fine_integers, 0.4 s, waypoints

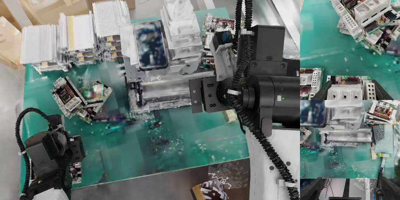R 275 -195 318, 50 1 -87, 1 -100 -1, 94. L 291 203 67, 66 2 -75, 2 -100 0, 62. Camera 62 -15 802, 40 -7 -91, -16 -99 0
27539,-19550,31805,-30231,-33,-8018,9393,29135,20310,6696,-29305,-312,-11063,6175

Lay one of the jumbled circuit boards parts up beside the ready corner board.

27536,-19547,31807,-30230,-31,-8018,9396,30525,20507,5918,-29064,-243,-11800,4729
